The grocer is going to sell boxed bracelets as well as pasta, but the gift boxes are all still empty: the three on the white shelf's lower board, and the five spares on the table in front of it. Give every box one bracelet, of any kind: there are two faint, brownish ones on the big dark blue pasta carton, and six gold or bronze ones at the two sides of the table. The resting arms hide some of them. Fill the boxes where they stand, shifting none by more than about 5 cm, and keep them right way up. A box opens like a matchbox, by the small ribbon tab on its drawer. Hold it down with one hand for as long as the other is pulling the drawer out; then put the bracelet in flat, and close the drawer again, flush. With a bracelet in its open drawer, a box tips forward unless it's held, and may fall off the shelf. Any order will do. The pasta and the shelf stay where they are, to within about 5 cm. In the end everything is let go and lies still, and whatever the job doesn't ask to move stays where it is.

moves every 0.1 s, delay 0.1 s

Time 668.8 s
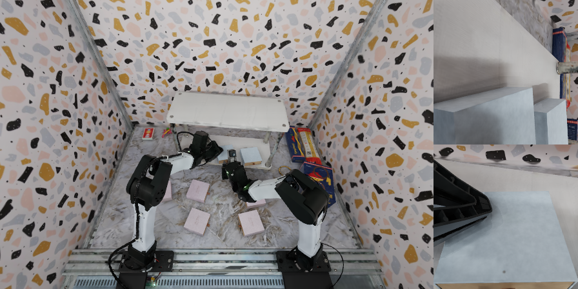C549 R519694388483538591598500518041 L512690403565551556558419507005

R500507501 L482549482485498509500
R500507501 L482549482485499509500
R500506501 L482549482485498510500
R500505500 L483549482485498510500
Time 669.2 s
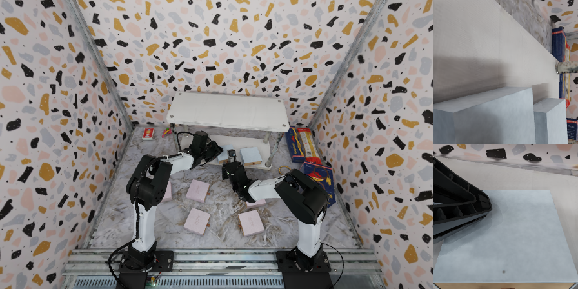C549 R519695388483539590598499519041 L512690403565551556558419507005

R500502500 L482549482485498510500
L482548482485498510500
L482548482485498510500
R500501500500500500460 L482549482485498510500
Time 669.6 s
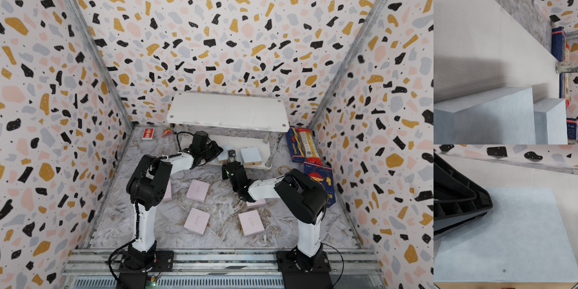C549 R519695388483539590598499519041 L512690403565551556558419507005

R500501500500500500460 L482548482485498510500
R500500493500501500481 L483549482485498510500
R501500487501501500492 L482549482485498510500
R504500477501501500492 L482549482485498510500
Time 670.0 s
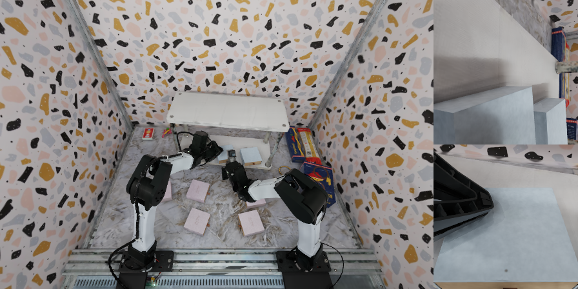C549 R518695388482539590598499520009 L512690403565551556558419506005

R508500468501502500492 L482549482485498510500
R510501460 L482549482485498510500
R510501459 L482549482485498510500
R510502459499502500492 L482549482485498510500
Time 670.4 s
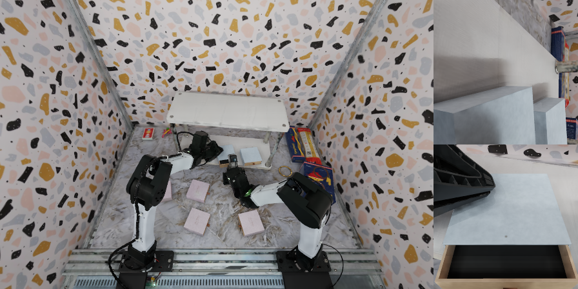C549 R520695381482538591598499520009 L512690403566551556557418506005

R510502461 L482549482485498510500
R508503466 L482549482485498510500
R506503470498501499492 L482549482485498510500
R505503479 L482549482485498510500
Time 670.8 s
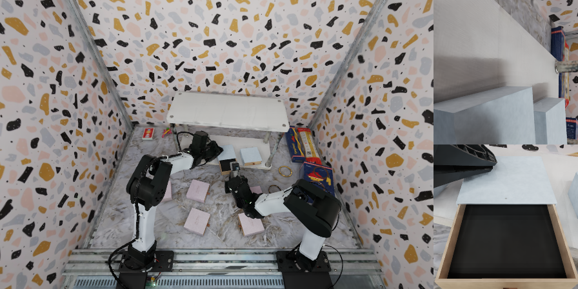C549 R522695370483538591598499519009 L512690403566550556557418506005

R504503485 L482549482485498510500
R504503489499500499516 L482549482485498510500
R504503490499500499516 L482549482485498510500
R504503490499500499512 L482549482485498510500
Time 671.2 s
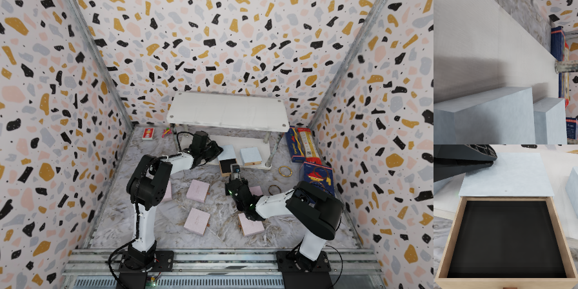C549 R522695369483539591598499519017 L512690403566550556557418506005

R504501492 L482549482485498510500
R504501492 L482549482485498510500
R504501492 L482549482485498510500
R509494489497501498500 L482548482485498510500
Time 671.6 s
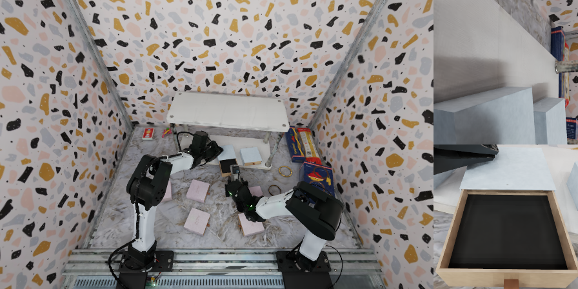C549 R522696368483540590598498519023 L512690403566550556557418506005

R513486485494503495500 L482549482485498510500
R524479482492505496500 L482548482485498510500
R533478481491506497500 L482549482485498510500
R535483484492507498500 L482549482485498510500
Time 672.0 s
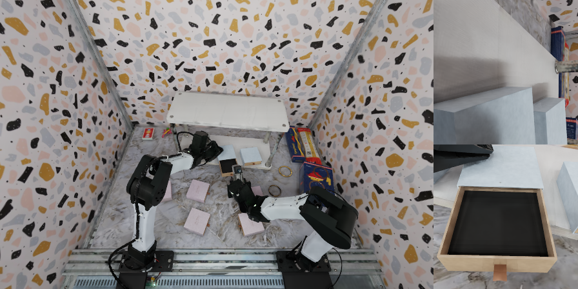C549 R526691364485544588598496519023 L512690403566550556557418506005

R540492484491507498500 L482548482485498510500
R546500485490507498500 L482549482485498510500
R548504484489506499500 L482549482485498510500
R548506482489505500500 L482548482485498510500
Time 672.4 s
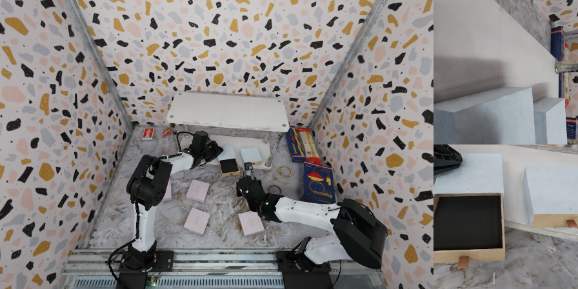C549 R539684361491550586599497512023 L512690403566550556557418506005

R546507481489504500500 L482548482485498510500
R546509481489504499500 L482549482485498510500
R546510481489503499506 L482549482485498510500
R545510481489503499506 L482549482485498510500
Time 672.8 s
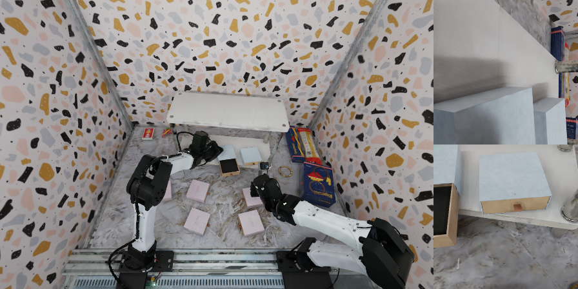C549 R551682358495555584600500506024 L512690403566550556557418506005

R544511480488502499500 L482549482485498510500
R542510480488501499500 L482549482485498510500
R542511480488500499500 L482549482485498510500
R539512480488499499500 L482548482485498510500
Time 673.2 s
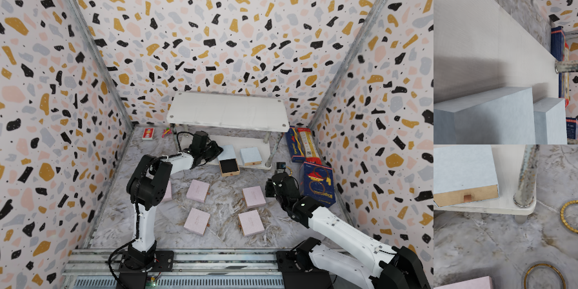C549 R567681355499560580600502499028 L512690403566550556557418506005

R537511480489499499506 L482549482485498510500
R536510481489498500506 L482549482485498510500
R534508482490498500500 L482549482485498510500
R533505484491498500500 L482549482485498510500
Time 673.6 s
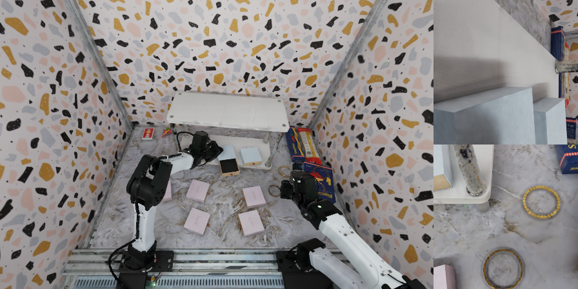C549 R582681352504566575600503492033 L512690403566550556557418506005

R531501487492497501500 L482549482485498510500
R532495489494498501500 L482548482485498510500
R518492494498496501500 L482548482485498510500
R517492495498496501506 L482549482485498510500
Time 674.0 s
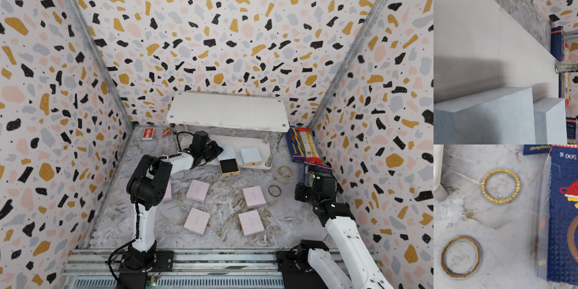C549 R597682348509572568599502485033 L512690403566550556557418506005

R522493494497497500506 L482548482485498510500
R534491494497501500500 L482548482485498510500
R525491496 L482549482485498510500
R523495497497498500500 L482549482485498510500
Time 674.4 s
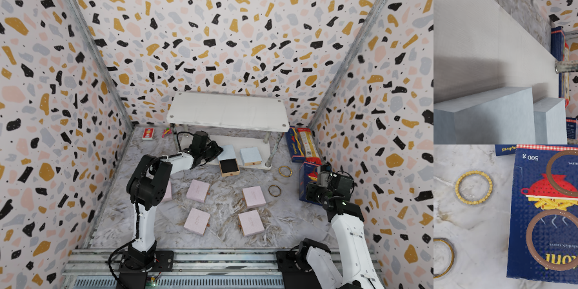C549 R608680346513574566598501480039 L512690403566550556557418506005

R525495496497499500500 L482549482485498510500
R529494497498500500500 L482549482485498510500
R527493498498500499500 L482548482485498510500
R514495500 L482549482485498510500
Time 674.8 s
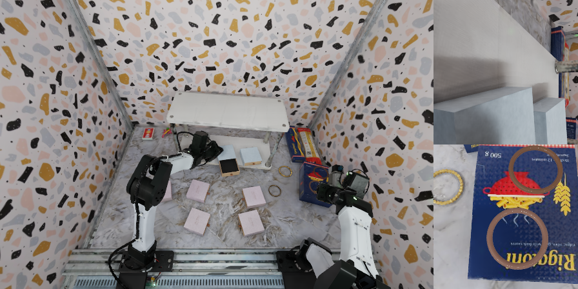C549 R618680345516577562597500475039 L512690403566550556557418506005

R509497502500497499500 L482549482485498510500
R508499503 L482549482485498510500
R510500504501499500500 L482549482485498510500
R510499505 L482549482485498510500
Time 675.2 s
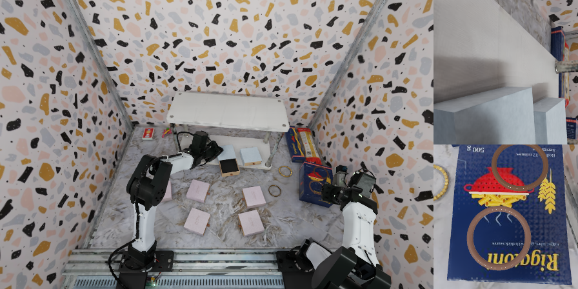C549 R623682344516579559597500475039 L512690403566550556557418506005

R509496506503499499500 L482549482485498510500
R509495507503499498500 L482549482485498510500
R509495507503499499500 L482549482485498510500
R510495507503499499500 L482548482485498510500
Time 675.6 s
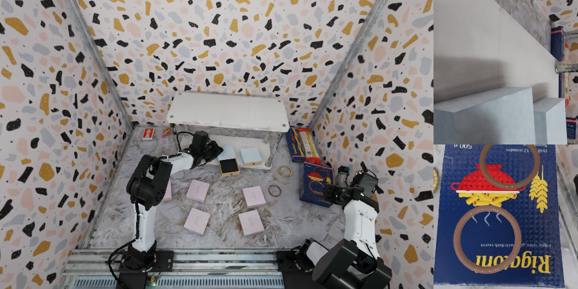C549 R625684344516580558596499474039 L512690403566550556557418506005

R509494506503499499500 L482548482485498510500
R505493507503499498500 L482549482485498510500
R502492507504498498500 L482549482485498510500
R502492506504498499500 L482549482485498510500
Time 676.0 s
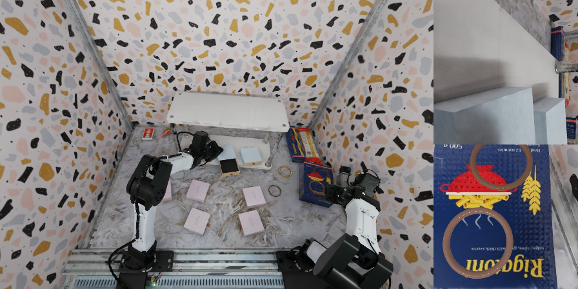C549 R627684345517580557596499473039 L512690403566550556557418506005

R502493505503499499500 L482549482485498510500
R500493505503498499500 L482549482485498510500
R500493505503499499500 L482549482485498510500
R501493504503499499500 L482549482485498510500
R501493504503499499500 L482549482485498510500
R501494504 L482549482485498510500
R500494504503499500500 L482549482485498510500
R500494504 L482548482485498510500
R500494504 L482549482485498510500
R500494504 L482548482485498510500
R500494504 L482548482485498510500
R500494504 L482549482485498510500
R500494504 L482549482485498510500
R500494504 L482549482485498510500
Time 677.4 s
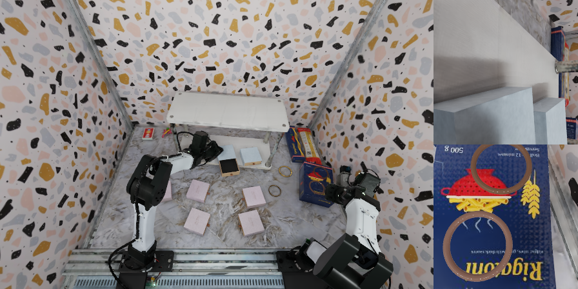C549 R628684345517580558596499473039 L512690403566550556557418506005

R501495503 L482548482485498510500
R501496502 L482549482485498510500
R500498501 L482549482485498510500
R500498501 L482549482485498510500
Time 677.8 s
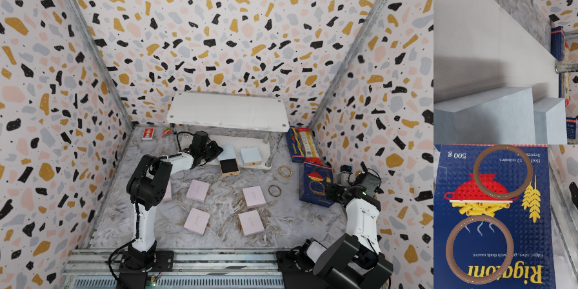C549 R628683346516578560597500474039 L512690403566550556557418506005

R500498501 L482548482485498510500
R500498501 L482549482485498510500
R500498501 L482549482485498510500
R500498501 L482549482485498510500
L482549482485498510500
L482548482485498510500
L482549482485498510500
L482549482485498510500
R506504512502500497508 L482549482485498510500
R513508524504500495509 L482549482485498510500
R516519530503500496505 L482549482485498510500
R515528530502501497500 L482548482485498510500
R510532518500502499500 L482548482485498510500
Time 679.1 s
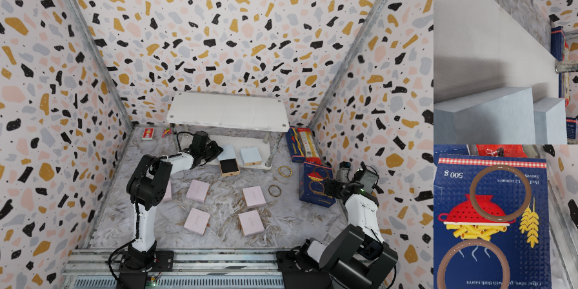C549 R631685353517576563597498476047 L512690403566550556557418506005

R504533508 L482549482485498510500
R500529500498502500500 L482549482485498510500
R498526497498501501500 L482549482485498510500
R498524495496501502500 L482548482485498510500
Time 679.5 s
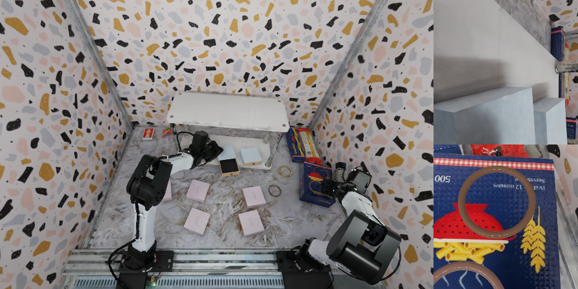C549 R632693357518575564597498476047 L512690403566550556557418506005

R496526492495502503500 L482548482485498510500
R495523492495502503460 L482549482485498510500
R495520492496502502460 L482549482485498510500
R496516493496501502473 L482549482485498510500
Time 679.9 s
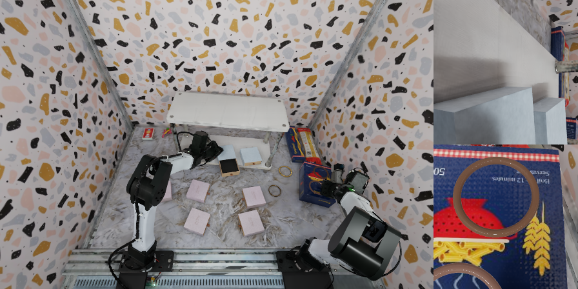C549 R632695357517576563597498476017 L512690403566550556557418506005

R496516492496501502493 L482549482485498510500
R496516492495501502500 L482549482485498510500
R495516492495501502500 L482549482485498510500
R495516492495501502500 L482549482485498510500
R492510487493502504500 L482548482485498510500
R489504483491502506500 L482549482485498510500
R481490480490503506500 L482549482485498510500
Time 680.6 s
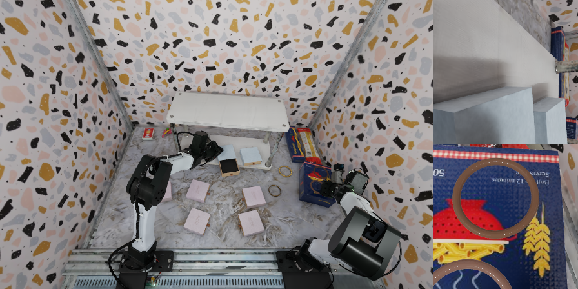C549 R632695357517576563597499476000 L512690403566550556557418506005

R476476480490504504500 L482549482485498510500
R466475482493505502500 L482549482485498510500
R461482483494507501500 L482548482485498510500
R462496481493508502500 L482548482485498510500
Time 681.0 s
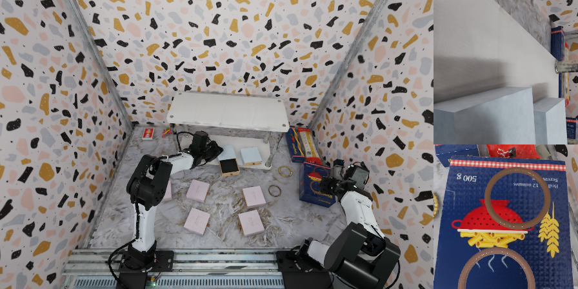C549 R624685355516577562597498476000 L512690403566550556557418506005

R464504481492509502500 L482549482485498510500
R465509481493510501500 L482549482485498510500
R465510482494510500500 L482549482485498510500
R466511481494510499500 L482549482485498510500
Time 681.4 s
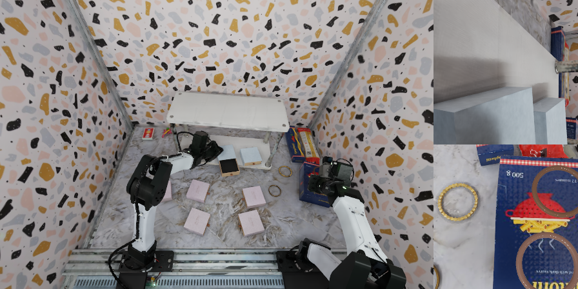C549 R609680354516577562597499477000 L512690403566550556557418506005

R468512481494511499500 L482548482485498510500
R469512481494511499500 L482548482485498510500
R470511483494510497500 L482549482485498510500
R472509486494509496500 L482548482485498510500
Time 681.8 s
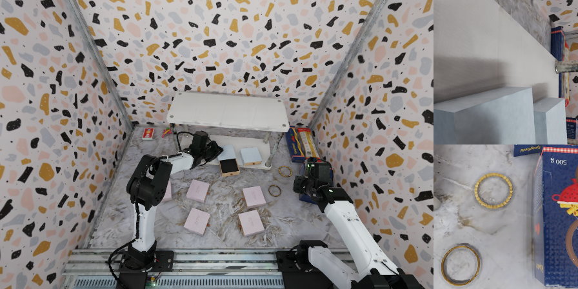C549 R594679352515577561597499477000 L512690403566550556557418506005

R472505490494508495500 L482549482485498510500
R486502493496509495500 L482549482485498510500
R486499497497508495500 L482549482485498510500
R483500499497506494500 L482549482485498510500
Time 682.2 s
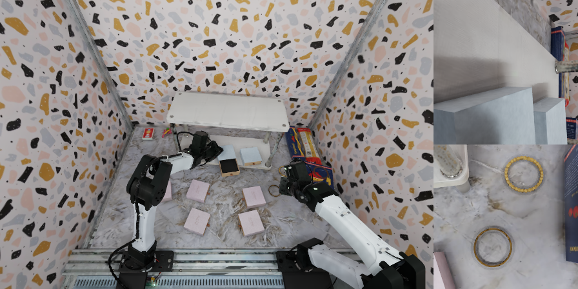C549 R581680350516580558597497477000 L512690403566550556557418506005

R473499503496503494500 L482549482485498510500
R479500502496503494500 L482549482485498510500
R481500504496503494500 L482548482485498510500
R480500506496502493500 L482548482485498510500
